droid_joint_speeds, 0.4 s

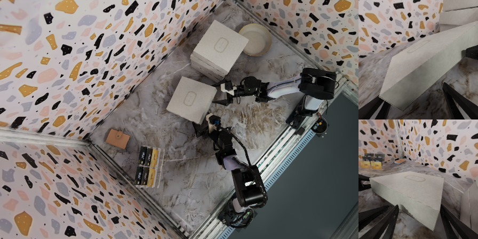R joints 25 110 41 53 -16 -3, 417 -63 100, 73 64 -24, 65 -76 -1, 79. L joints -38 111 36 56 -22 5, 389 71 62, 91 -25 -31, -32 -92 -20, 93. Camera 367 282 1164, 10 -13 -99, -79 -62 0

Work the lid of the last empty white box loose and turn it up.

[0.00, 0.00, 0.00, 0.01, 0.00, -0.01, 0.15, 0.01, 0.01, 0.00, 0.03, 0.01, 0.01, 0.02]
